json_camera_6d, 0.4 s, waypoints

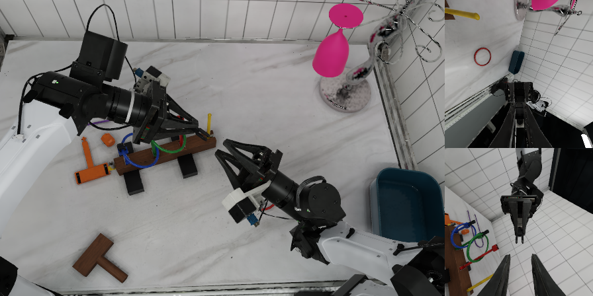R 5 5 645, -81 -58 -7, 49 -60 -63, 32. L -60 -41 642, 87 23 43, 47 -60 -65, 12. Camera 849, 6 -42 -90
{"right": {"position": [0.005, 0.005, 0.645], "rotation": [-0.323, 0.546, -0.773, 0.491, -0.601, -0.630], "gripper": 0.032}, "left": {"position": [-0.060, -0.041, 0.642], "rotation": [-0.111, -0.769, 0.630, 0.474, -0.598, -0.646], "gripper": 0.012}}

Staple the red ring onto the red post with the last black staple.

{"right": {"position": [0.022, 0.025, 0.674], "rotation": [-0.324, 0.399, -0.858, 0.446, -0.735, -0.510], "gripper": 0.032}, "left": {"position": [-0.072, -0.046, 0.646], "rotation": [-0.200, -0.817, 0.540, 0.606, -0.537, -0.587], "gripper": 0.001}}
